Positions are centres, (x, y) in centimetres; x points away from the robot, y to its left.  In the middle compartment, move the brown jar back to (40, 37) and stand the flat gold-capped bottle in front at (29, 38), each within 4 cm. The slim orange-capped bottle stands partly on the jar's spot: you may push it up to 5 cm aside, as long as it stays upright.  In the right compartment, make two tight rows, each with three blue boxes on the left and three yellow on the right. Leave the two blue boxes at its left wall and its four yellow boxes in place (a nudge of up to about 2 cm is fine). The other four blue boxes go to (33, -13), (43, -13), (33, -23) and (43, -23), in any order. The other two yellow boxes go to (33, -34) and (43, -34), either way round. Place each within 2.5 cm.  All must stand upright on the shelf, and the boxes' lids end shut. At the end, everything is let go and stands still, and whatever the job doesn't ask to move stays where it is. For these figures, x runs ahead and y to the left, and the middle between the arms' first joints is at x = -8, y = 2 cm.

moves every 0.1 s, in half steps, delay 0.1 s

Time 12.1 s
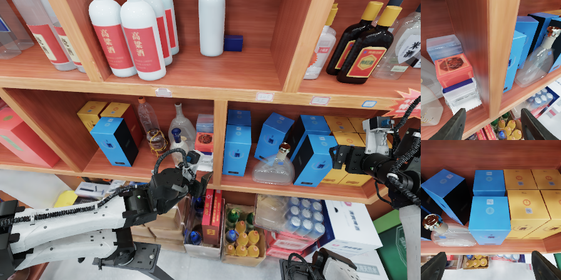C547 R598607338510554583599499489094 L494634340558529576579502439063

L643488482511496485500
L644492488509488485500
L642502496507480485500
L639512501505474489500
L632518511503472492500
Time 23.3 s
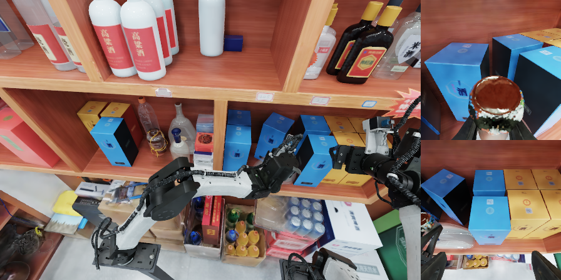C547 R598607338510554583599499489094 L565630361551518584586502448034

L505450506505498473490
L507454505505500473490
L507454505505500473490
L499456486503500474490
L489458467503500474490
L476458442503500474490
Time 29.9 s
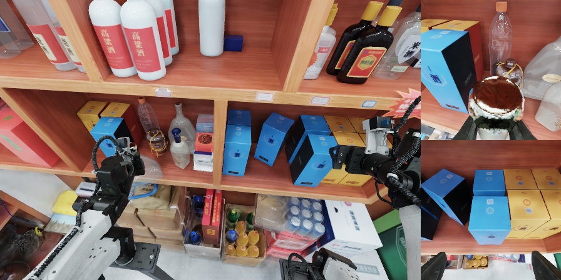C547 R598607338510555583599499489094 L422637361486525596599503513034

L502446544527502493490
L504446560529502493490
L505444574531502493490
L506434578535502493490
L506430580537502492490
L506428582537502492490
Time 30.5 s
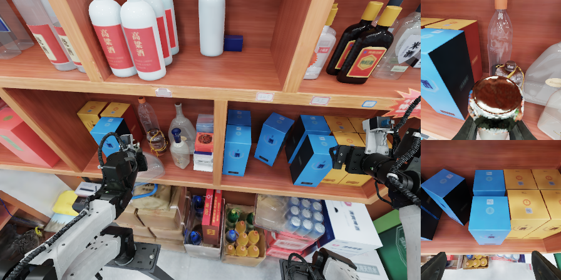C547 R598607338510555583599499489094 L422639369486524596599502514034

L506434578537504492490
L505442574535504493490
L504454558533504493490
L504464544531504493490
L505480530522504494490
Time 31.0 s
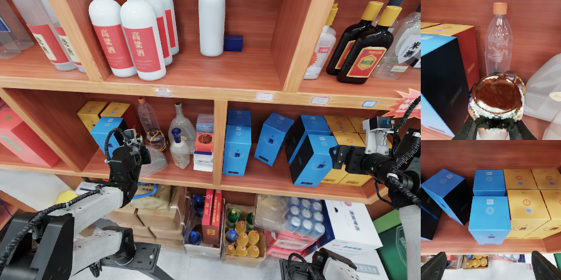C547 R598607338510555583599499489094 L423640376486519597599501514034

L504494520514506495490
L503510512506506495490
L505524510500506496490
L503524510500506496490
L505536508494506497490
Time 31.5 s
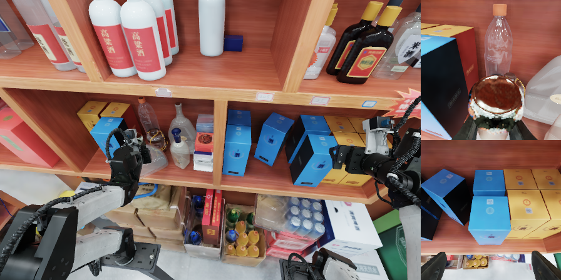C547 R598607338510555583599499489094 L423640377486518597599501514034

L505546506490506497490
L504554504488506497490
L504554504488506497490
L504560502486506497490
L504566502482506498490
L504572500480506498490
L506578499478506498490
L506584497476506498490
L506586497474506499490
L506586497474506499490
L506584497474506499490
L506584497474506499490
L506584497474506499490
L506584497474506499490
L506584497474506499490
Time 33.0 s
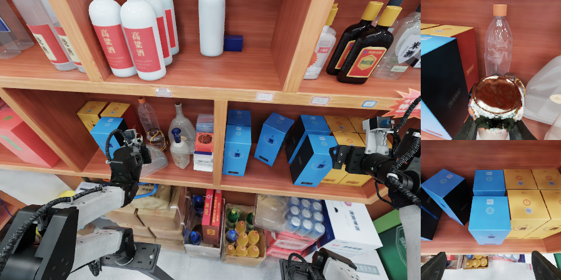C547 R598607338510555583599499489094 L423640377486518597599500514034

L504584496474506499490
L503582494474506499490
L503580492472504499490
L503582490472504499490
L503582490472504499490
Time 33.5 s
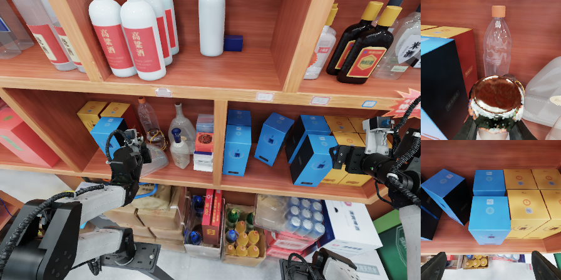C547 R598607338510555583599499489094 L423640378487516598599500513034

R473510513503498490487 L501564494478502498490
R448520525506494481487 L502546496484502500490
R429528535509494473479 L500530498490500499490
R439518538517504468485 L498512502494500501490
R446508545522510462476 L500514502494500501533
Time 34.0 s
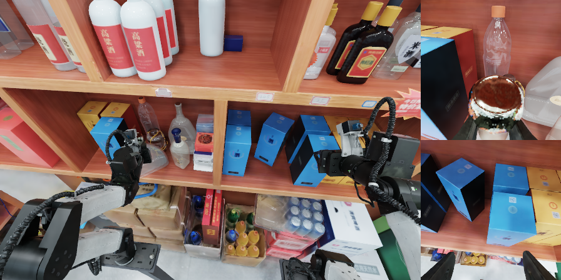C547 R583615342504556583599489503068 L423640378487516598599500513034

R451504551526514461483 L500514502494500499533
R447504555528516459474 L502508476494500499527
R444506560530518457482 L507502451
R436510563528518455473 L507502425492500501500
R436510563528518455482 L508514417486500503500
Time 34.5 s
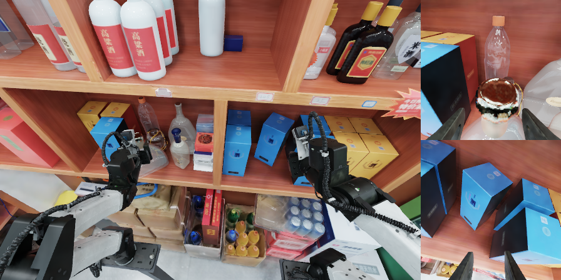C547 R564623351512547588592462508025 L423634372488510599599499512065

R445510570528518457481 L482532435474502521487
R453512577528516461489 L456544458464506540487
R482518582526516473490 L438554478455510555481
R504522582521512484500 L441544490453520559487
R522516576520510494500 L455522496460530560480
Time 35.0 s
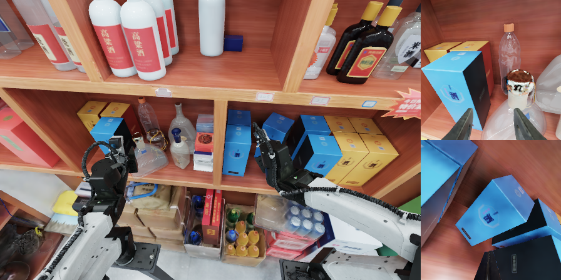C547 R552633365523537590580440504000 L411633362482516597597521515041

R531514573518508498500 L462506500466536560487
R521506548514504501500 L466502499470540559481
R507498527510500501500 L464504500470542559487
R497492512508498501500 L464504503470544559485
R499494508506498501500 L465500507474544559491
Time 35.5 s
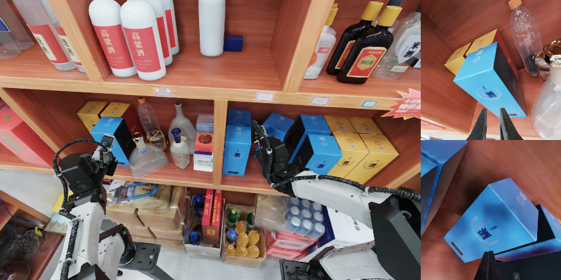C547 R556635373527531591579439497000 L396629360484524596582558499009

R499500506 L485510530480538542492
R500502504 L502524546486530525500
R500504504 L514526539489522511500
R500504504 L515506527497516506500
R502504504 L510488517502510504500
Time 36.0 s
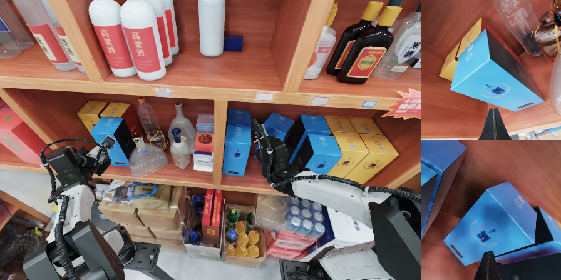C547 R556634373526530592580440497000 L393634364492532594570569482000

R502504504 L508486515502508502500
R502504504 L507488513502508500500
R502504504 L507490513502508498500
R502504504 L507490513502508498500
R502506504 L507490513502506498500
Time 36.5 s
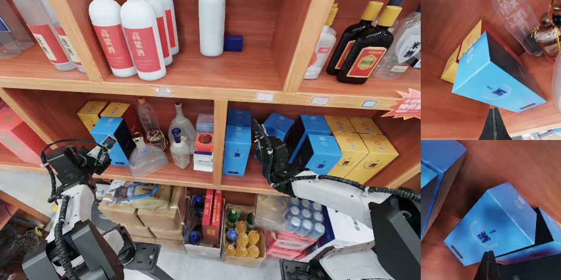C547 R555634374526530592580440497000 L393633365492531595568571482000

R502506502 L507492513500506498500
R502506502 L507492513500506498500
L507494511500506498500
R502504500 L505494512500506498500
R502504500 L505494512500506498500
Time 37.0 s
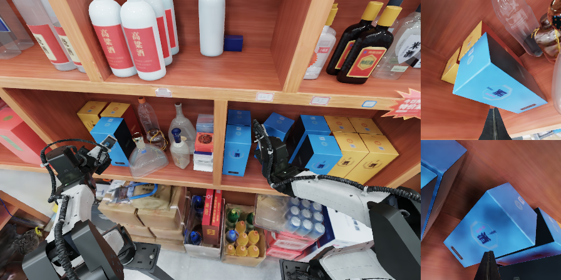C547 R556634374526529592580440497000 L393633365492531595568571482000

R502504500 L507494511500506498500
R502504500 L507494511500506496500
R502504500 L505494512500506496500
R502504500 L507494511500506496500
R502504500 L507494511500506496500
R502504500 L507494511500506496500
L507494511500506498500
L507494511500506498500
L507496511500506496500
L507500509500506496500
L505500510500504496500
L505498510
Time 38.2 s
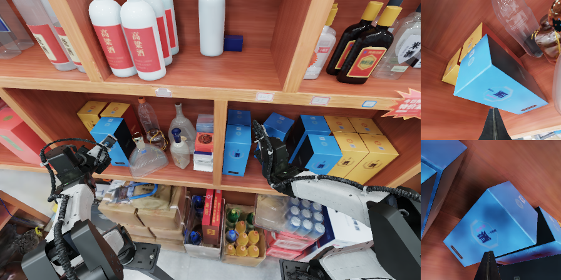C547 R556635374526530592580440497000 L393632365493530595568572482000

L505498510
R508498519 L505500510
R518498536 L505500508
R523494552 L503500508
R520478560504500502500 L503500508
R510458559509498505500 L505500508
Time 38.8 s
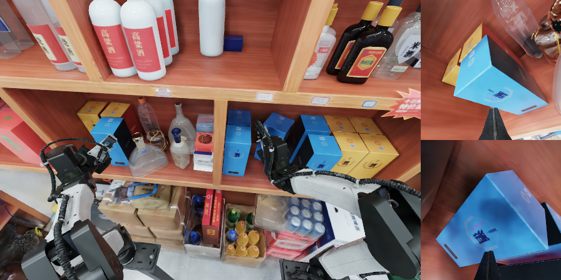C547 R561640378529533590578438498000 L393632365493530595567572482000

R507452552511496505500 L503500508
R502448536511496505500 L503500508
R499444530508496503500 L503500508
R501428526508498503500 L505500508
R500414524508500503500 L505500508
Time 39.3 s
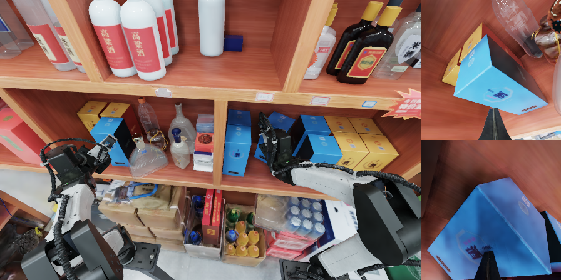C547 R562637384527533590579439499000 L393632365493530595568572482000

R504408520508500503500 L505498508
R508402515506502501500 L503498508
R514392519510502503500 L503498506
R520384522515504505500 L503498506
R526380524519506506500 L503496506
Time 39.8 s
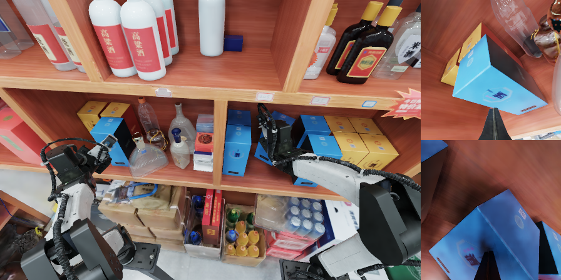C547 R561633386525539589578438506000 L393632366493531595568571482000

R531370527523508506500 L503496506
R531370525527510505500 L503496506
R531374525531512507500 L503498506
R521382506527504485500 L503498506
R509384489521498464500 L505498506
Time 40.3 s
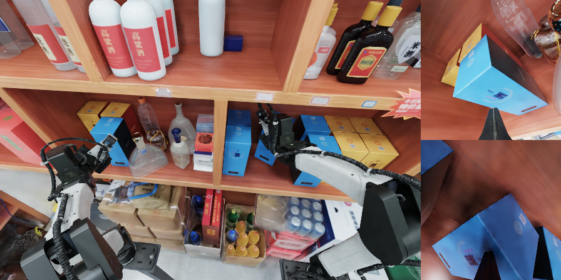C547 R560631387522544587577437512000 L393632366494531595568571482000

R497386474517490446514 L504498504
R488390463512488437507 L504498504
R493406467508488439521 L502498504
R499434474501490444515 L502498504
R506456481497492448529 L502498504
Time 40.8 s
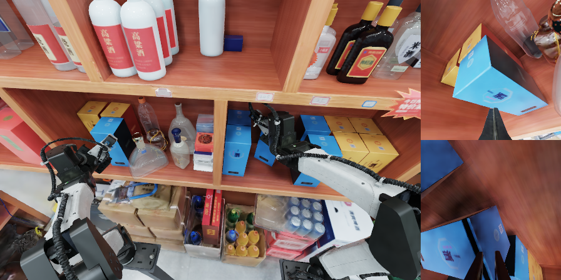C547 R559621384524536590553417518018 L393632366494531595568571481000

R502464484495490450520 L502498504
R498464482493490452529 L502498504
R496464480494488454520 L502500504
R496466482497492468510
R498466482500496480500
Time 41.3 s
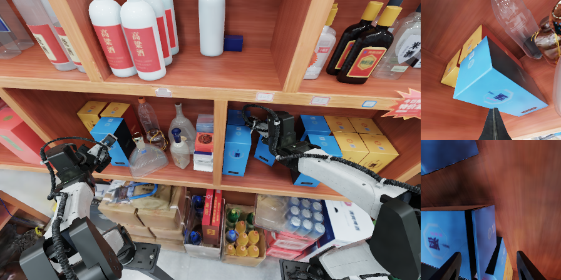C547 R559620383526535590523407529061 L393632366494531595568571481000

R500466484503500490500
R500466484505502493500
R500466482506502497500
R500466484506504497500
R500466484506504499500
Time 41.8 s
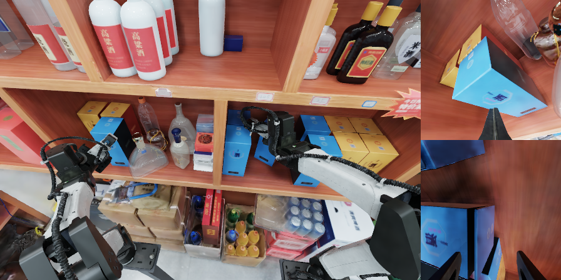C547 R559620383526535590519407530061 L394632366495531595568570481000

R500466484506504499500
R498466484506502499500
R498466484506502499500
R498466484506502499500
R498466484506502499500
R498466484506502499500
R500470484506502499500
R501476488
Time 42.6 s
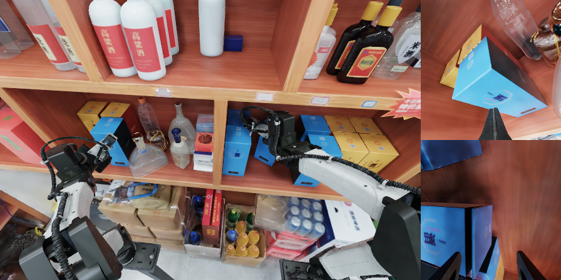C547 R559619383526533591519406529062 L394632367495531595568570481000

R501478488
R501480488
R501480488
R501480488
R501480488
R501480488
R501484490
R501492494
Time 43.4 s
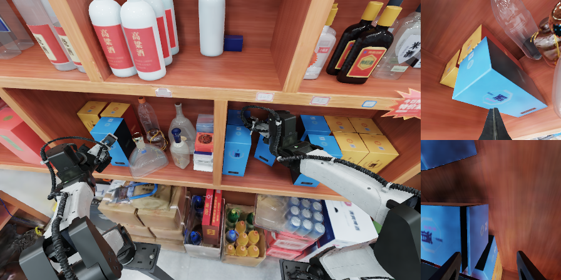C547 R559616382527531591519405527062 L394632367495531595568570481000

hold
R500504500
R500504500
R500504500
R497522494504506520485
R497540488510514539485
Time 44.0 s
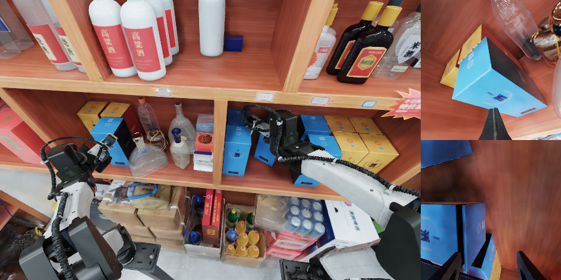C547 R559616381527531591520406526055 L394632367495531595568570481000

R496556484516518559476
R497554486523522570484
R497542490530524577476
R495534490534526581484
R493530491536526583476
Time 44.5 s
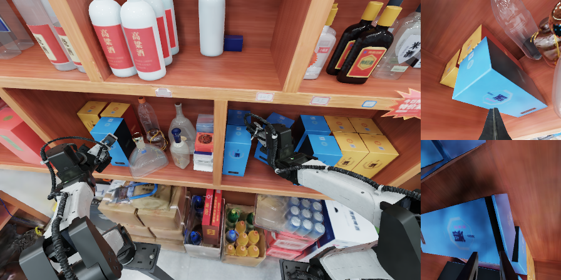C547 R559630377528535590553417516016 L394632367495531595568570481000

R493530491536526583484
R502516516530520563500
R508502541522514542500
R514496561517508527500
R517502569510504515500
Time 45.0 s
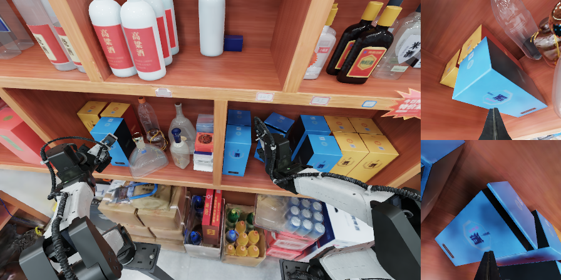C547 R559635377528532591576435499000 L394632367495531595568570481000

R517492567507500513500
R512482561509498511500
R505472548509496511500
R500466540507494509500
R500452536507496507500
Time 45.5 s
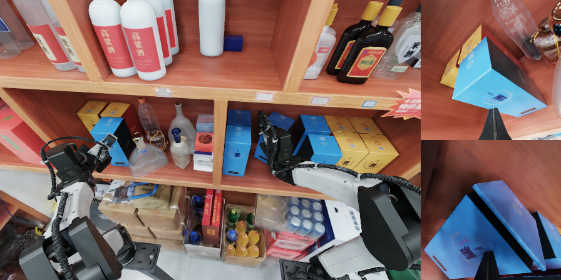C547 R563634383529532590578438497000 L394632367495531595568570481000

R501440534505496506500
R507434531505498506500
R511432527
R517434527
R521432528
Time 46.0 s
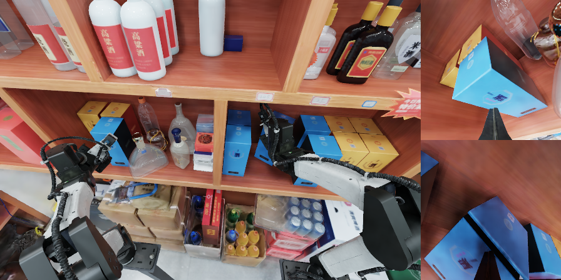C547 R561627386527533591578438499000 L394632367495531595568570481000

R525424530507500505500
R527412534513502505500
R527422530515504507500
R514460517506500503500
R491488493492490479500
